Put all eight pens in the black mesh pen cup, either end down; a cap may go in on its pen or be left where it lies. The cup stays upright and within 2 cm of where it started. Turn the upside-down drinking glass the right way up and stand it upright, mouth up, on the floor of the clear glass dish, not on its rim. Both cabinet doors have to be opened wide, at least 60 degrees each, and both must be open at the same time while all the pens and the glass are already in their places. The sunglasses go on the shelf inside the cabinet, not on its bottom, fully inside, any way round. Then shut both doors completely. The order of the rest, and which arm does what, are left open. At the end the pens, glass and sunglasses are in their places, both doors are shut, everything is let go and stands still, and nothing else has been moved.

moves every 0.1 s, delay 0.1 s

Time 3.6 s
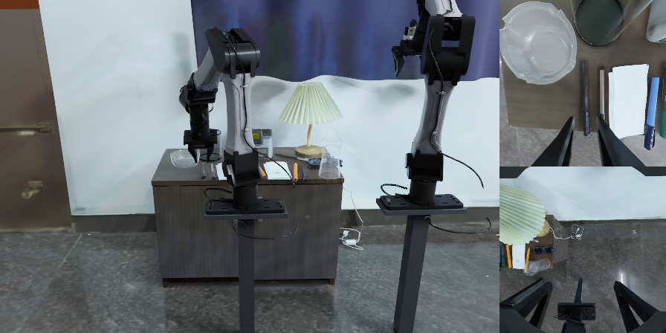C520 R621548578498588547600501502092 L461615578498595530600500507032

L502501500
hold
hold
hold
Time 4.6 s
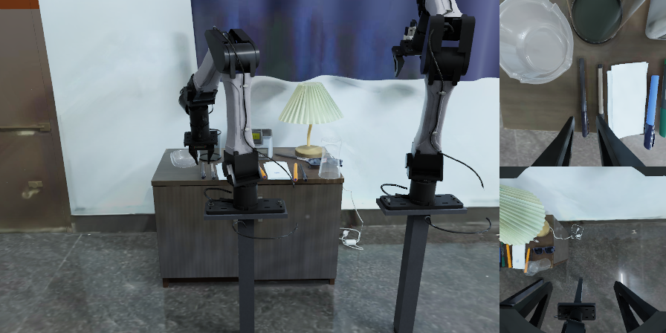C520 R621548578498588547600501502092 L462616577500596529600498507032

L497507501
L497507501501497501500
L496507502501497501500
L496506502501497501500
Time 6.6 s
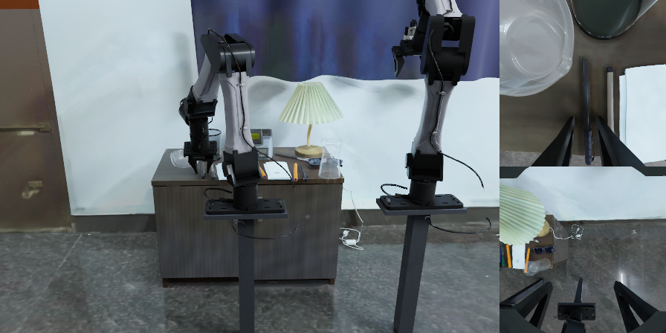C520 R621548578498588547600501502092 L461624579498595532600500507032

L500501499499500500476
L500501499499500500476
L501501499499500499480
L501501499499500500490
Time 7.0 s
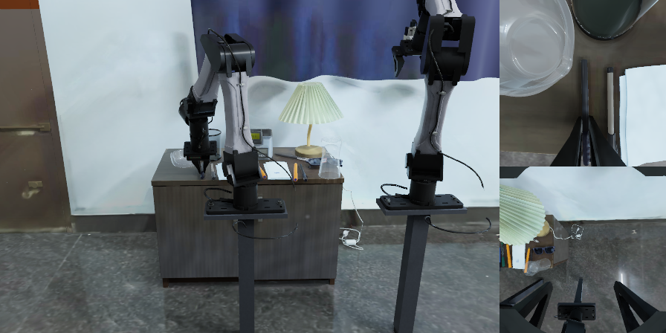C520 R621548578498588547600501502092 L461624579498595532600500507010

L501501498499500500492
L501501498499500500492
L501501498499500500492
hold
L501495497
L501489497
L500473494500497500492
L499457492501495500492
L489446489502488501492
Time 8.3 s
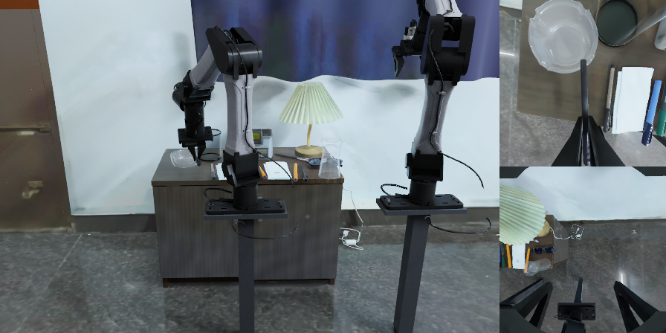C520 R621548578498588547600501502092 L456611574495595531597498523009

L458497489499472502492
L469515495498477501492
L476527501499482502492
L481518507501488504492
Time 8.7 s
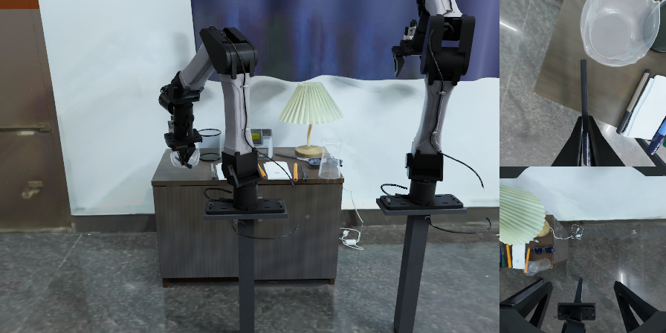C520 R621548578498588547600501502092 L447614569491597524589497545009

L484516507503492505492
L486515507504494506492
L487515506504496506492
L488513505503496506492
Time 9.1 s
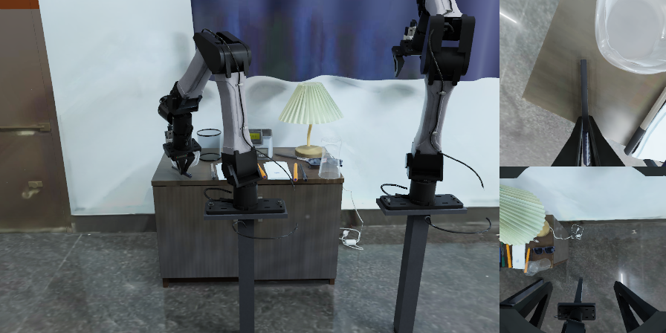C520 R621548578498588547600501502092 L446622569491597523586496550009

L488505506503497506492
L490503503502497504492
L491502501501497504514
L492502502501497504513
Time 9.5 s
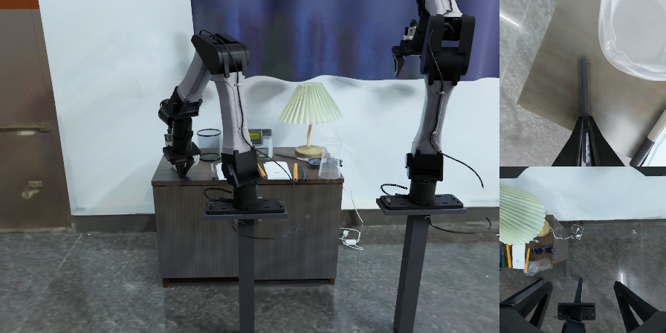C520 R621548578498588547600501502092 L445624570489596525586497550009

L492501501501497504523
L492502500500497503513
L493497499499497503507
L495492498499497502500
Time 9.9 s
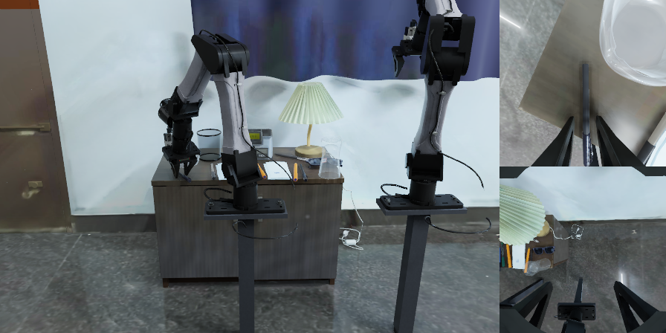C520 R621548578498588547600501502092 L444624571488596526586497551032

L493484504500498502500
L490476511502498503500
L487474519504499504500
L484474524506499505500
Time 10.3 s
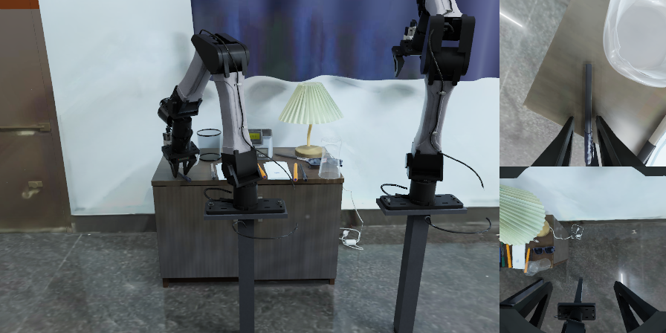C520 R621548578498588547600501502092 L443623572486596525585499552032

L486479522505499504500
L488484519504499503500
L490486518504499503500
L491485517504500503500
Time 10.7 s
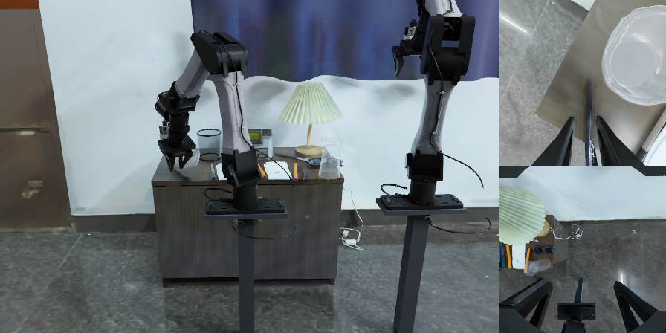C520 R621548578498588547600501502092 L440620576484595528585499553032

L491484518505500503500
L490484520505500504500
L490484521506500504500
L491484520505500504500
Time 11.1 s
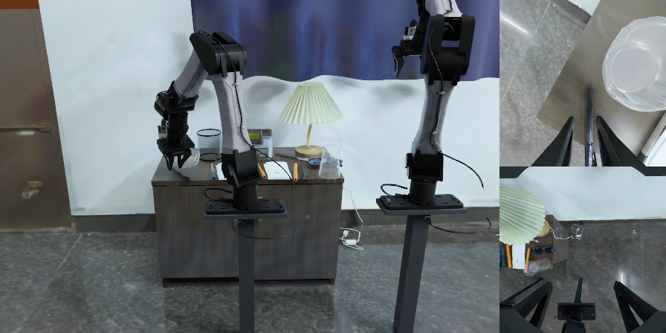C520 R621548578498588547600501502092 L439620577483594528584499554032

L492484518505500504500
L492483517505501504500
L493484515505501504500
L493484515505501504500
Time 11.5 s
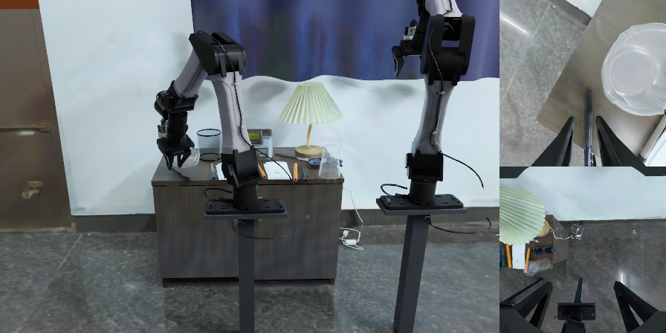C520 R621548578498588547600501502092 L438620578483594529584499554032

L493484515505501504500
L494486513505501503500
L496490508503500502500
L498494504
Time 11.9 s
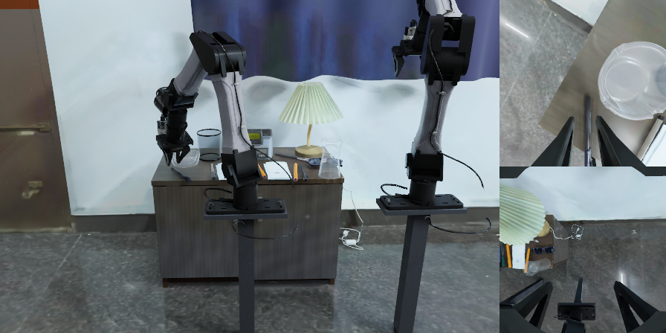C520 R621548578498588547600501502092 L437617581481593532585499553032

L499496502
L500497501
L500498500
L500498500
L500498500
L500498500
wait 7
L501502500
L502506501500501500500
L503514501
L503522502500502500500
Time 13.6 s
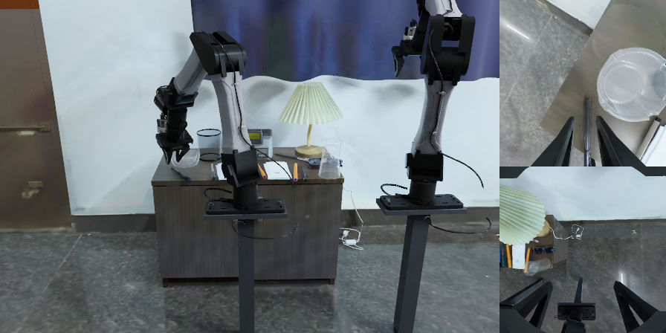C520 R621548578498588547600501502092 L436616583480592533585499553032

L503529500
L505537496
L506539493497501498500
L506536493497501498500
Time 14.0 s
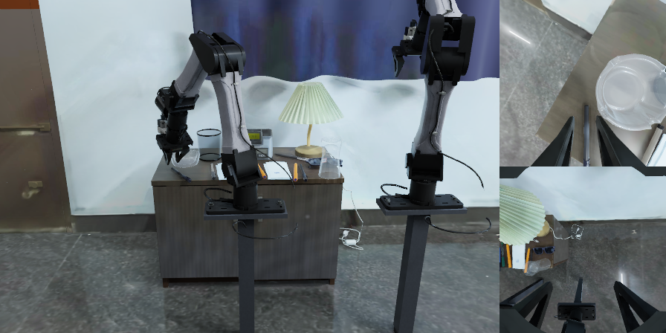C520 R621548578498588547600501502092 L436618584479591536585499553032

L505527494497501498500
L504522494497501498500
L505519493496501498477
L506518492496501497477
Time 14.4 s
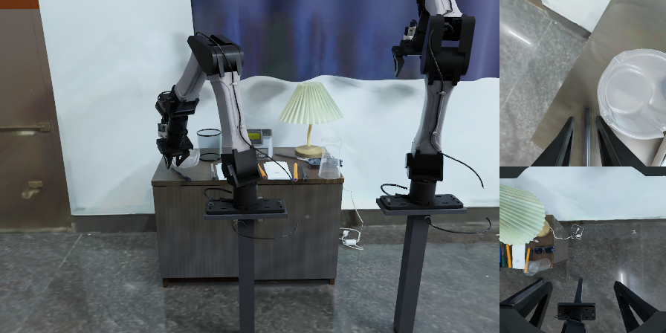C520 R621548578498588547600501502092 L436621585478591536585500553027

L506518492496501497478
L506518492496501497490
L506518492496501497500
L506518492496501497500
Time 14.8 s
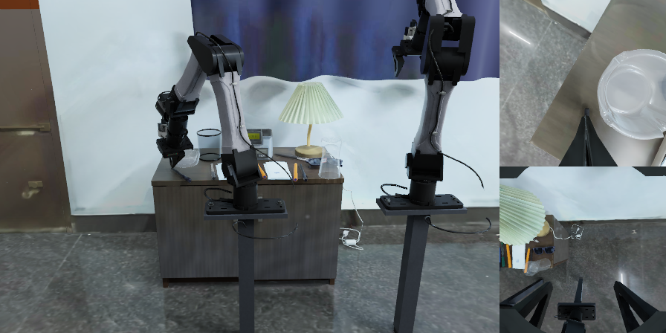C520 R621548578498588547600501502092 L436621585478591536585500553000

L506517492496500497500
L505514493497500498500
L505507493497500498500
L506502492497500498500
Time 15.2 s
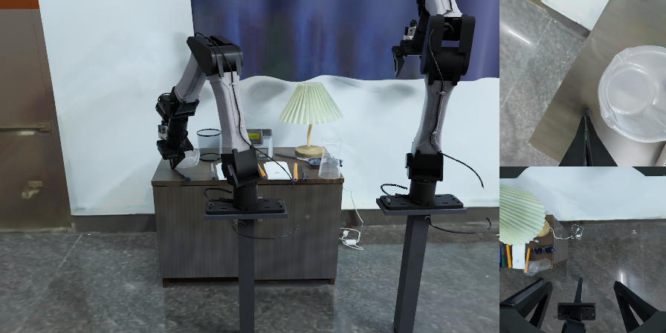C520 R621548578498588547600501502092 L436622584478591536585499553000

L507487489498501498500
L508472487
L509456486505504500500
L508440489513507502500
